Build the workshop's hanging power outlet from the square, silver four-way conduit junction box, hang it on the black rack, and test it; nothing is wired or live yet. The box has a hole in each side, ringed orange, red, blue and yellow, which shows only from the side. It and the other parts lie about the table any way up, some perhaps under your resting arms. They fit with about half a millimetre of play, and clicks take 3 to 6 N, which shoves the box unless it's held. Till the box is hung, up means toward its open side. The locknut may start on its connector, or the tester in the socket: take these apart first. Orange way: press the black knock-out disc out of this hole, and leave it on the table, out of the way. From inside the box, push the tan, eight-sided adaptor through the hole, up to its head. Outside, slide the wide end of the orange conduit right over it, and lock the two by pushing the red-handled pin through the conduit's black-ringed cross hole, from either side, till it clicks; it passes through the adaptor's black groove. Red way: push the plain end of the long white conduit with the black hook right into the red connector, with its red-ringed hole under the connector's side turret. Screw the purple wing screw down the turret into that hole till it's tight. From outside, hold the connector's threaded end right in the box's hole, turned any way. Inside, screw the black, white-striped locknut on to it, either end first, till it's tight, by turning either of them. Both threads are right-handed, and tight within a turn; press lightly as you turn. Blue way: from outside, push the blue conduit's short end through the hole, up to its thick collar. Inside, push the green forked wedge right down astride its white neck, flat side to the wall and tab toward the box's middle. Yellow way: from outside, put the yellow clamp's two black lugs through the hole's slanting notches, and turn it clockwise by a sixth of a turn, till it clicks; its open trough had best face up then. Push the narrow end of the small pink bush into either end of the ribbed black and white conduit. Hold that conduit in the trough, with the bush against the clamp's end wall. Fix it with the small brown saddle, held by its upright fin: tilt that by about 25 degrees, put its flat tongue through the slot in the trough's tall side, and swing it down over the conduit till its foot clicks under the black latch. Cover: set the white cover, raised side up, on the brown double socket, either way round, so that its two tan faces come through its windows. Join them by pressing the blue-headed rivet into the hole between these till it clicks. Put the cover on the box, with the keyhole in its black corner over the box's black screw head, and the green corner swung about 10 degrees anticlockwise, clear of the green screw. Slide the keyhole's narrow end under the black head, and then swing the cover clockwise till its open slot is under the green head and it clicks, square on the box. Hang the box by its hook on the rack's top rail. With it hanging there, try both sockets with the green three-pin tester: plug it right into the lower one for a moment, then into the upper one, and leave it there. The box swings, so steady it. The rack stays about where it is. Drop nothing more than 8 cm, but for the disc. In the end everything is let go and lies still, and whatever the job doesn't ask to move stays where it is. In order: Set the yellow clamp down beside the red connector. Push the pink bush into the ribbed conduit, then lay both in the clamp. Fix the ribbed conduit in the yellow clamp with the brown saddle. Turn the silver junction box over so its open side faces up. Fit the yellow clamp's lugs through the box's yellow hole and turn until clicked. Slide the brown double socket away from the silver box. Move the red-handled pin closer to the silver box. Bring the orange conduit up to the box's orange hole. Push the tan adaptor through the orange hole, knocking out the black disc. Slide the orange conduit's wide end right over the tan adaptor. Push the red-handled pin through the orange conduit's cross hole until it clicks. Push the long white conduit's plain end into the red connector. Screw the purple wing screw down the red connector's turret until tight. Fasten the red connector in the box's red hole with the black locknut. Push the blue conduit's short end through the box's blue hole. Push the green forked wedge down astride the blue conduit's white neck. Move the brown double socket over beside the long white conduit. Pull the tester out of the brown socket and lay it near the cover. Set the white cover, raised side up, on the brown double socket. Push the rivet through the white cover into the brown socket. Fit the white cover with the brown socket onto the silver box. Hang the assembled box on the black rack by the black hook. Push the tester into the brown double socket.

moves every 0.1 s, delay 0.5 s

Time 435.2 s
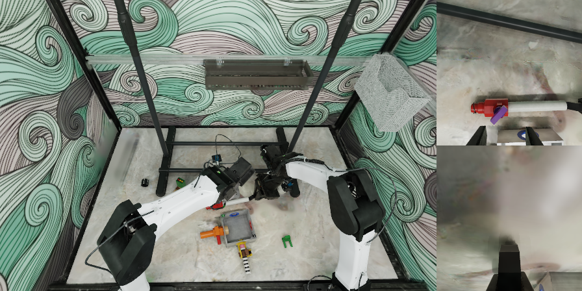C551 R542706347463593493521501402014 L506680342496590544598494519033

L498508488486502499500
L498508489489502500500
L498508492490501500500
L498510493490501500500
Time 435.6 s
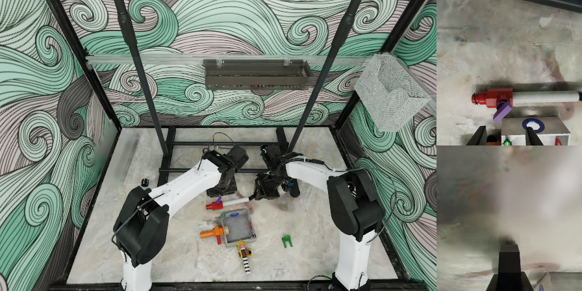C551 R542706347463593493521501402014 L505684342499597523598497519033

L497508493491500500500
L498504493493500500500
L498501492495500500500
L498500493496500501500
